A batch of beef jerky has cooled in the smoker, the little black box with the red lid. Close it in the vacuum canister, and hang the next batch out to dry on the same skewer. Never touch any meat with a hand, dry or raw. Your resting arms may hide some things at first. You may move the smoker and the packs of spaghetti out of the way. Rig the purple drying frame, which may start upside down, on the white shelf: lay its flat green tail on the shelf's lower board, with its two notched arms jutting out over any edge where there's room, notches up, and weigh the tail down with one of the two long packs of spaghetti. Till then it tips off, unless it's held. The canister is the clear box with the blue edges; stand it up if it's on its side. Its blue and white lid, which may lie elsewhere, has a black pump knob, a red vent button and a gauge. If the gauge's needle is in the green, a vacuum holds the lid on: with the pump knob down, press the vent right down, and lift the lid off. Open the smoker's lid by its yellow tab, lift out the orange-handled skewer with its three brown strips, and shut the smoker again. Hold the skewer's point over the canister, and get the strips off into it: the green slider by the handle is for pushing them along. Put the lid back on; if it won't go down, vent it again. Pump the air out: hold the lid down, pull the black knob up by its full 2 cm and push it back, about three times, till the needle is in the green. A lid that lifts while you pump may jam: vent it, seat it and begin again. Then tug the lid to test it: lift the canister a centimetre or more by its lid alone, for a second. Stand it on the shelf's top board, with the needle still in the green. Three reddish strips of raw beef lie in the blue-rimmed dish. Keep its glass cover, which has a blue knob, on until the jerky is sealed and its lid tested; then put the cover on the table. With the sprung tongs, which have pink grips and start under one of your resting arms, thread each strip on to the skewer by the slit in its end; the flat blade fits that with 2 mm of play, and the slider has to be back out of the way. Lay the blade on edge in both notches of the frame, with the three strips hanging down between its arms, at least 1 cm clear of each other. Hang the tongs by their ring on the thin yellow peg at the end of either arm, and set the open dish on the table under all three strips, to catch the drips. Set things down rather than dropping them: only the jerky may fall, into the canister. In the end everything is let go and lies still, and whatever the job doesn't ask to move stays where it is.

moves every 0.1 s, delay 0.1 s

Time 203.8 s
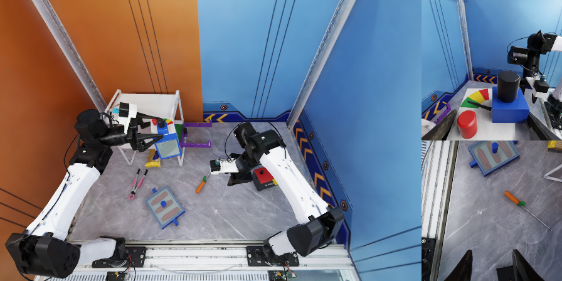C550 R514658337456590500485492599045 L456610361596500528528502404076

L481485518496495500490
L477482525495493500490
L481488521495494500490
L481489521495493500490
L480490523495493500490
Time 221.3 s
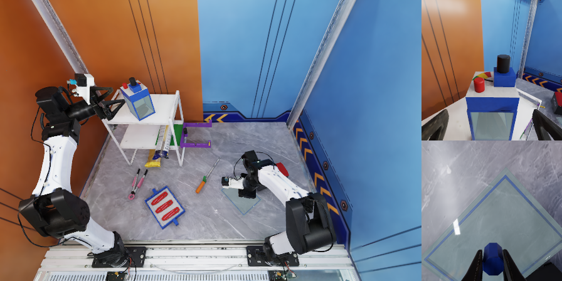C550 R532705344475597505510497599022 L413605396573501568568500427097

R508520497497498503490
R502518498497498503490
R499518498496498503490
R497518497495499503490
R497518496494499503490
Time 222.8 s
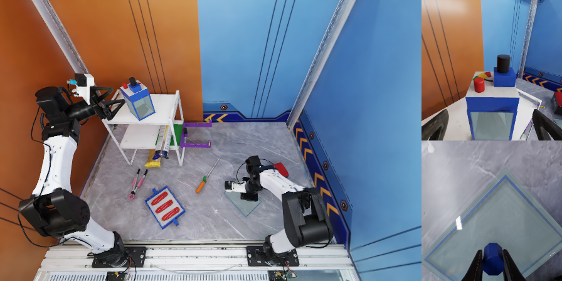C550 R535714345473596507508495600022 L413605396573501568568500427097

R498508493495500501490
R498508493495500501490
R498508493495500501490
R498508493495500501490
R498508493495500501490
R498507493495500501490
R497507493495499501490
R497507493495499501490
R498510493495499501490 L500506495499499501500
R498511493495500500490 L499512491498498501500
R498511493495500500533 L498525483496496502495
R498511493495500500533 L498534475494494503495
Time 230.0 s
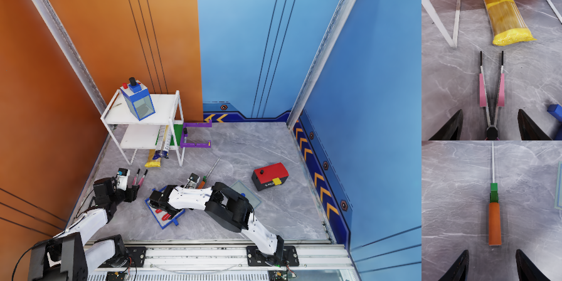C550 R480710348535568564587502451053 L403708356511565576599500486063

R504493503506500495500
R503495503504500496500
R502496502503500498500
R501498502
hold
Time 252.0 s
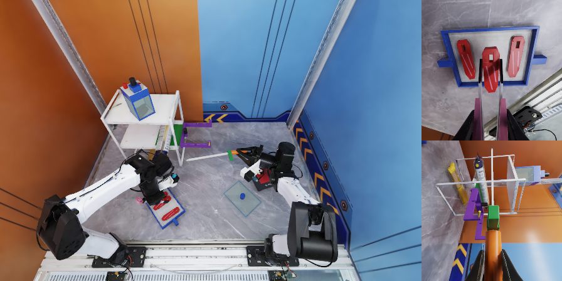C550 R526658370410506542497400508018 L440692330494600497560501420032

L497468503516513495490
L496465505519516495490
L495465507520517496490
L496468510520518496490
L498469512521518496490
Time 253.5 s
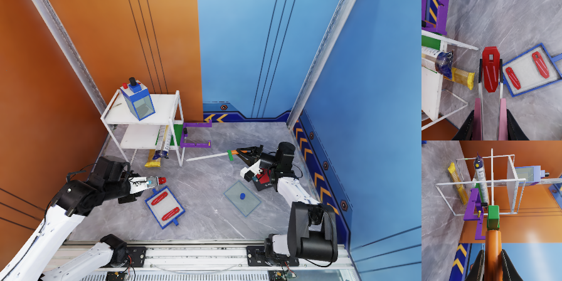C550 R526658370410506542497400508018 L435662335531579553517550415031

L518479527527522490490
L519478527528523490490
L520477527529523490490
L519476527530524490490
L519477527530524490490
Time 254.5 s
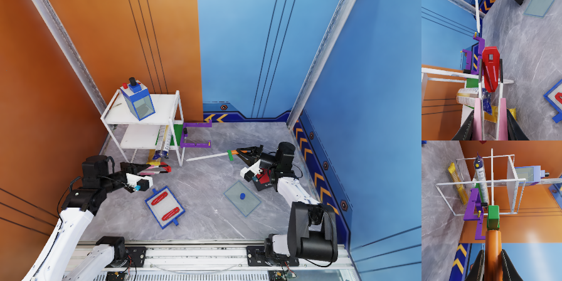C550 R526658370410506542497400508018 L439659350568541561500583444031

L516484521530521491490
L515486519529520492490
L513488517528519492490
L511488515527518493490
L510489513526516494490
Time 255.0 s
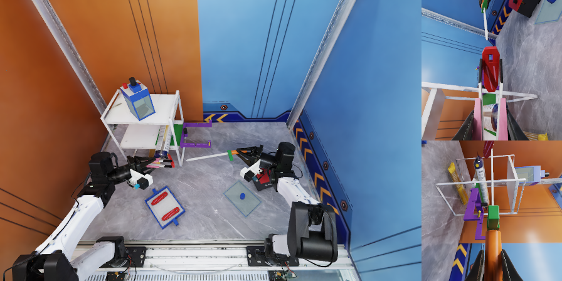C550 R526658370410506542497400508018 L443660358582521553500593464031

L510490511524515494490
L509492508522514494490
L508494507520512495490
L508494503516510496490
L509493501514508497490
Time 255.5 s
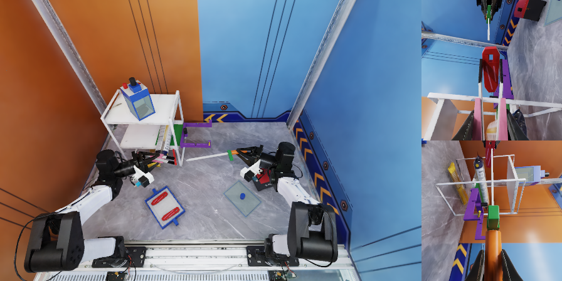C550 R526658370410506542497400508018 L445661365590506543502599483031

R495500500 L511493498510506497490
R491500499 L513495498507504498490
R489500498 L511496497504503498490
R488501498 L507498498503501499490
R489502499 L503500499
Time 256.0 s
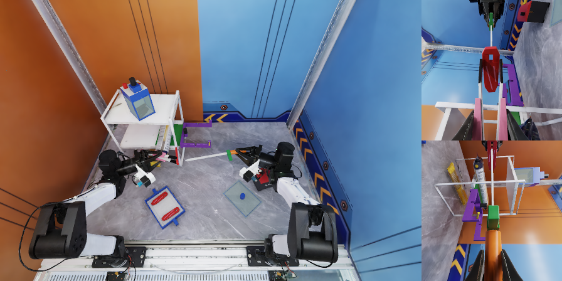C550 R524657369409505542497400506018 L448659365592500538503600492031

R490503500 L502501500
R490503500497501501490 L502501500
R490503499497501501490 L502501500
R493503500498501501490 L502501500
R495503500 L501502500
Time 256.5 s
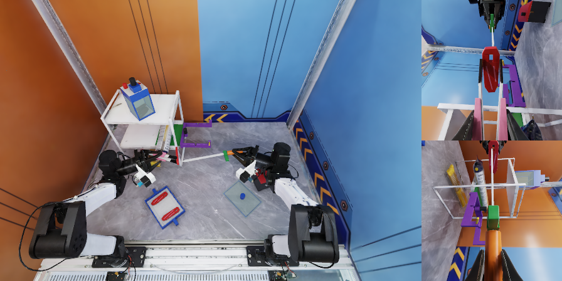C550 R521657369409505542497400506018 L449658365593499538503600494031

R497502501498502501490 L500502500
R497503501497501501490
R497502500497501501490
R497502500
R498502500
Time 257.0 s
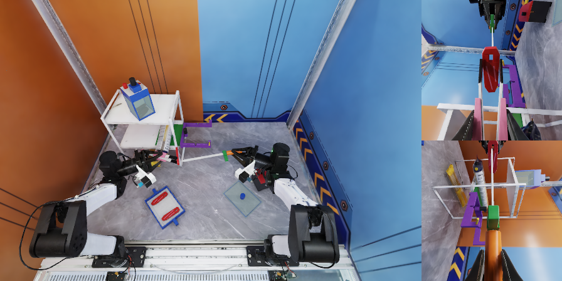C550 R520658369409505542497400506018 L449659365592499538504600494032

hold
hold
hold
hold
hold
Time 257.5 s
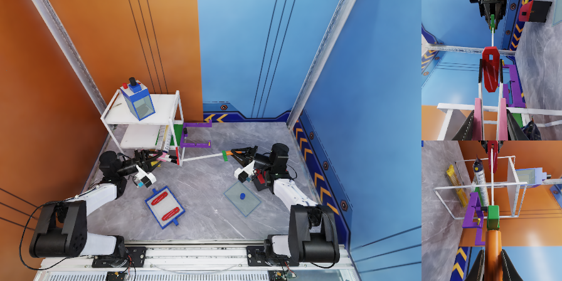C550 R520658369410506543498400508018 L449659365592499538504600494032

L500501500501500500490
L500501500503500501490
L500500500503500501490
L500499500503500501490
L500498500503500501490
L500498500503500501490
L500498500503500501490
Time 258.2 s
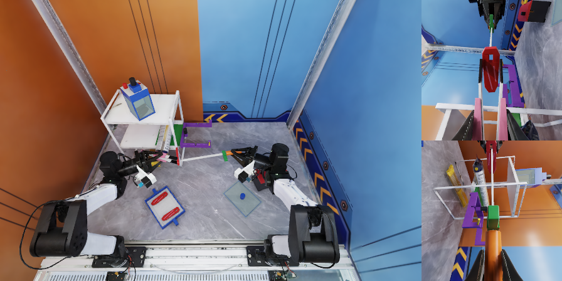C550 R520658369410506543498400508018 L449660365592499538503600494032

L500498500
L500498500
L500498500
hold
L500498500
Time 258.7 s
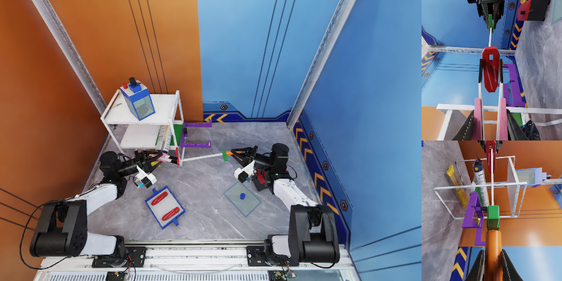C550 R520658369410506543498400508018 L449660365592499538503600496032

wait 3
L500496501
L501495502
L501495502
L501495502
L501495502
L500495502
L500494502
L500494502
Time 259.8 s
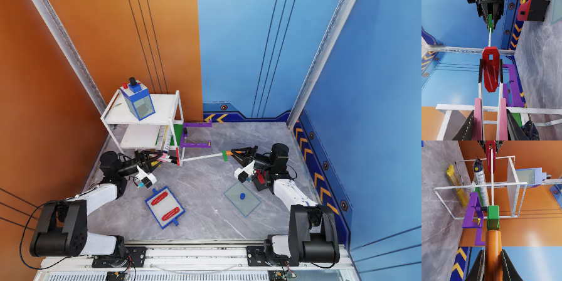C550 R520658369410506543498400508018 L449660365592499538502600496032

L500495501
L500498500
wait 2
R498500499 L502499499
R497500499500499500490 L504499498500502500490
R495500498500498500490 L506499496
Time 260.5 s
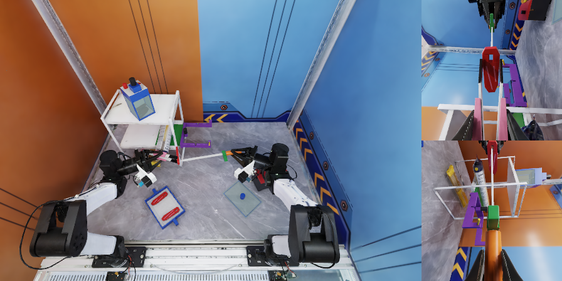C550 R520658369410506542498400508018 L449659365592499538502600496032

R494500498 L507499496500503500490
R494500497500498500490 L507499496
R493500497 L506499496501503500490
R497500499 L503499497
L501499499
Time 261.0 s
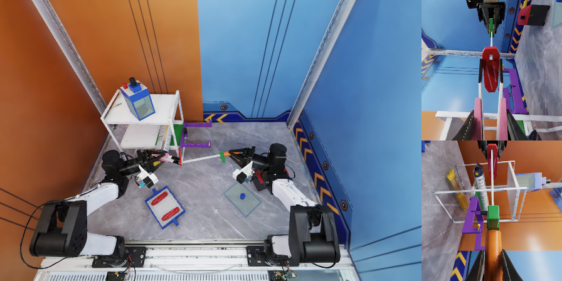C550 R518658368409506540497400508018 L452659364594499535502600496032

hold
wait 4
R494501499
R488501499
R484501498
R483501499
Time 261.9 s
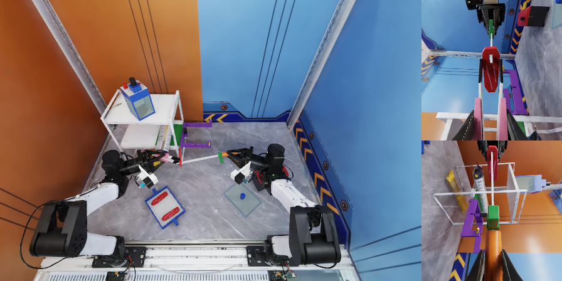C550 R515658367408505540497400507018 L452658364594499534502600496032

R481502498499501501490
R479502498
R478502498
R477502498
R479502498
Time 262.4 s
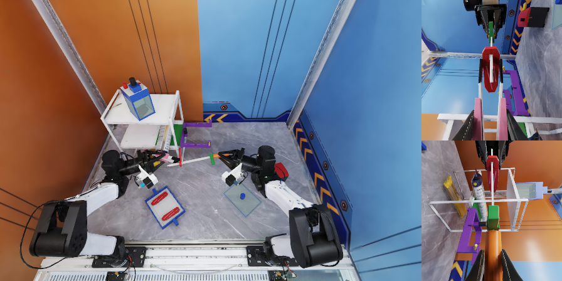C550 R506657365408505538497400506018 L452658363594499534502600497032

R481502499
R485502500
R491502501
R494502502
R494502502
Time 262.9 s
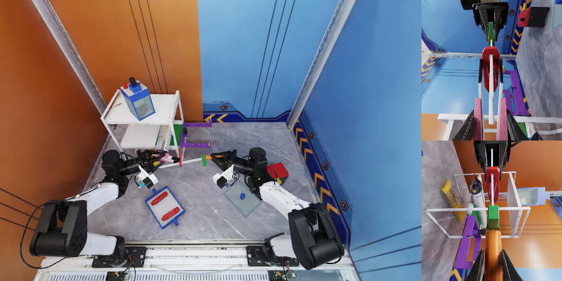C550 R499658363408505539497400506018 L452658364594499534502600498032

R492502501
R491502501
R491502501
R492502501
R495502502
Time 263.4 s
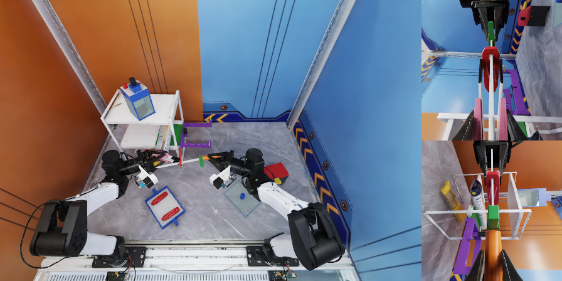C550 R496658362408505540497400506018 L452658364594499534502600497032

R497502503
R498502503
R499502503
R499502503
R499502503
R499502503
R499502503
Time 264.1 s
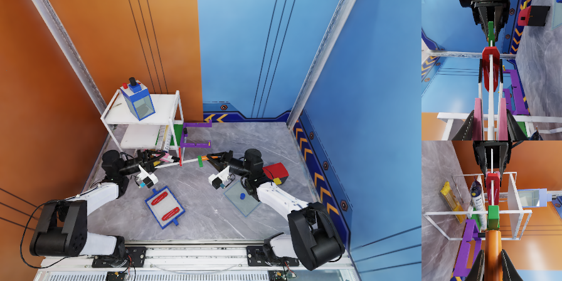C550 R495658362409505540497400507018 L452658364594499535502600497032

R499501502
hold
L501499498
hold
hold
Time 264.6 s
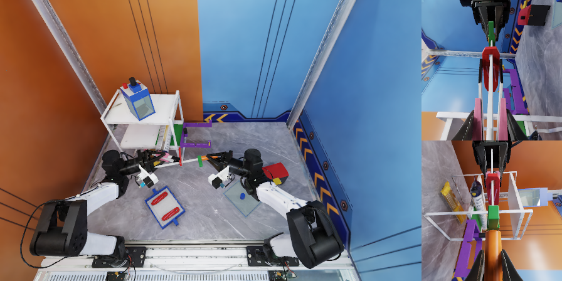C550 R495658363409505540498400508018 L452659364594499535502600496032

L500499498
L500499498
L500499498501501500514
L500499498
L500499498501500500496
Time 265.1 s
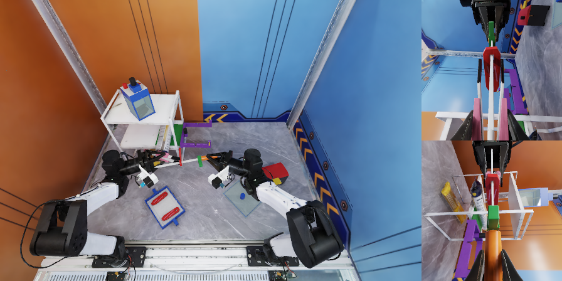C550 R495659363408506540497400508018 L452659364594499535502600496039

R500497500 L500499498500500500487
R500496500 L500499499500500500492
R501497500
R501498500
R501497500
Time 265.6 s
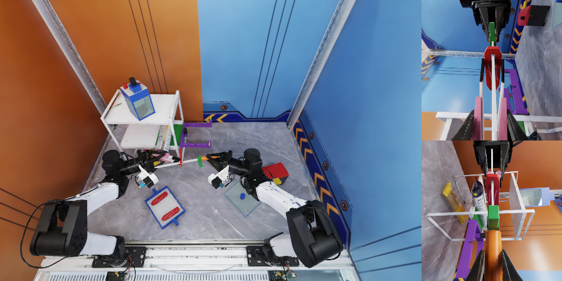C550 R494659363408506540497400509018 L452659364594499535502600496033

R501498500 L500500499500500500504
R501498500
R501498500
hold
R501498500
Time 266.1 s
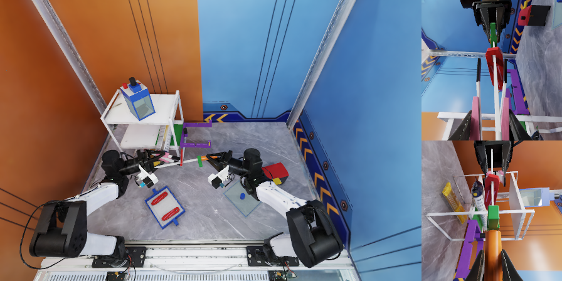C550 R494659363408506540497400509018 L452658364594499535502600497037

hold
R500498500
R500498500
hold
hold
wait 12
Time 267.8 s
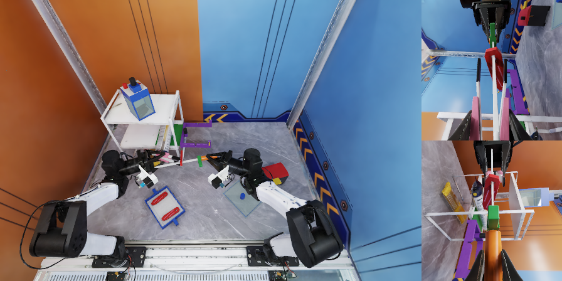C550 R494659363408506540497400508018 L452658364594499535502600497037

hold
hold
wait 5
R503500500 L497500501
R505500501 L493500503
R509500501 L486500505
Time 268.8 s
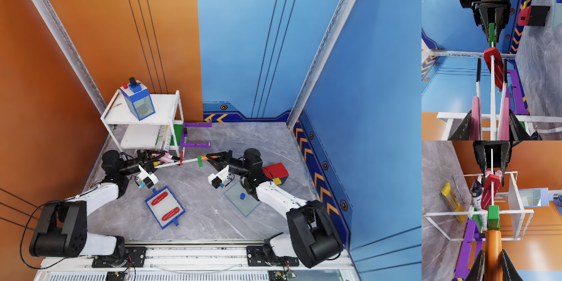C550 R494658363408505540497400508018 L452658364594499535502600497037

R514501502 L480501508
R517502503 L476500509499497500500
R517503501 L477498508500496500500
R525505502 L479495505499493501500
R534505503 L479495503498491501500
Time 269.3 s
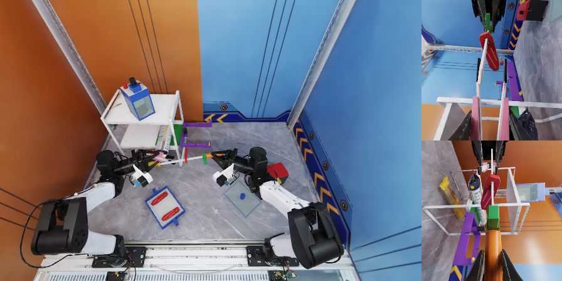C550 R500657365409504541498400506018 L444660366592500539503600494037

R541506504497499499490 L479495501496489501500
R541507503497498499490 L478497501496487501500
R539508501496497499490 L476502502493484501500
R539508501495496499490 L473505502491482501500
R531509500494496500490 L470506501488479502500
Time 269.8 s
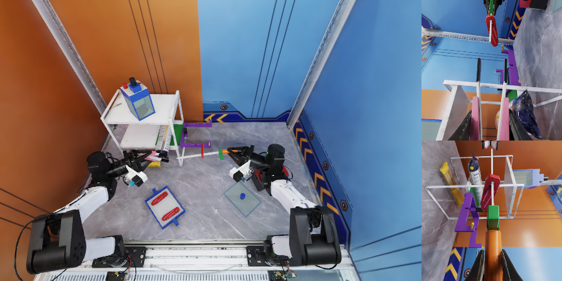C550 R518655369411503545498400504018 L437658365587502550504599489037

R524512499493496500490 L468506500486478502500
R511516498492495501490 L467508498483477502500
R505517498491496501490 L467510496480477502500
R501518499491497501490 L468510494478478503500
R501516500491498501490 L470506492478479504500
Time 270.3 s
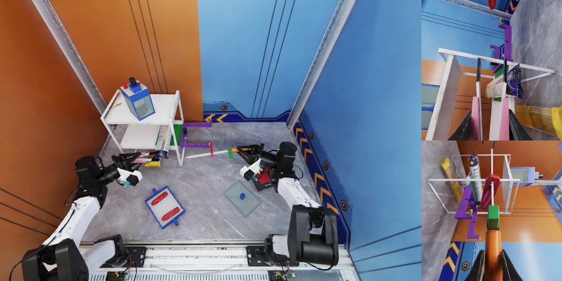C550 R526654370410503544497400501018 L426659363570514570508596472037

R501516501491499501490 L472504489479480505500
R501516501491499501490 L473506485478481506500
R501514501492499501490 L474509481477482506500
R501510501495499501490 L474509479476482507500
R501505500 L476510477476483507500
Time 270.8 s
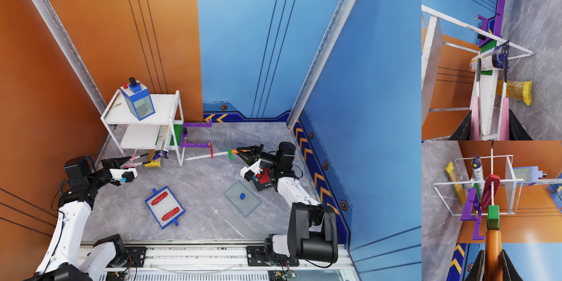C550 R526657370410505542498400507018 L416661359551537578513586450037

R500502499 L477510475476483508500
L478512474477484509500
L478513474477484509500
L480513474478483509500
L482513475478483509500
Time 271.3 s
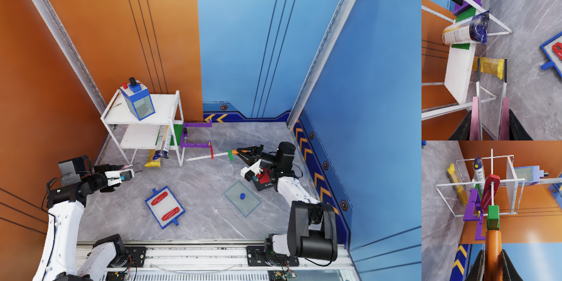C550 R526658370409505542498400509018 L409666350532563571520569430037

L485514477478482509500
L488514479478482508500
L490516482479481508500
L491517484479479508500
L496517487480479508500
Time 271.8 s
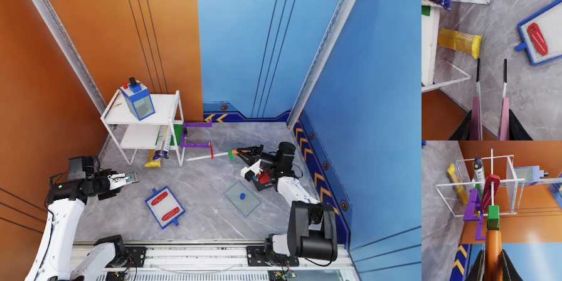C550 R526658370409505542498400509018 L407674342513584553528548417037

L498515490481478508500
L503515493482478508500
L506514495482477507500
L512515498483477507500
L517515499483477507500
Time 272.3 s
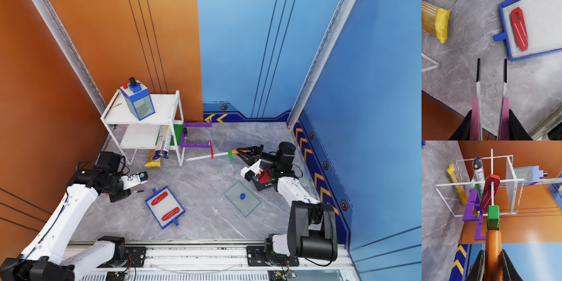C550 R526657370409505542498400508018 L411684338498596528541526413037

L518512501486480506500
L517509501488482505500
L514505502491485504500
L514504502491487504500
L513503501492490504500
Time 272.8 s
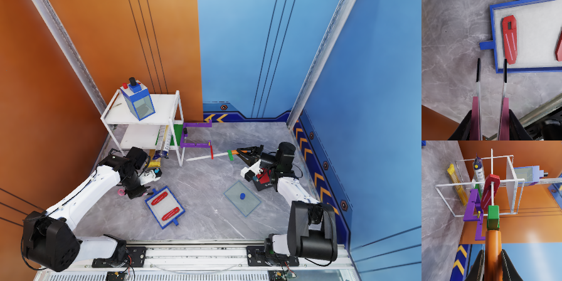C550 R526658370409505542499400509018 L421691339490599509556513418037

L512503501492492503500
L512502500493493503500
L512502500493494502500
L514502499492494502500
L514502498492495502500
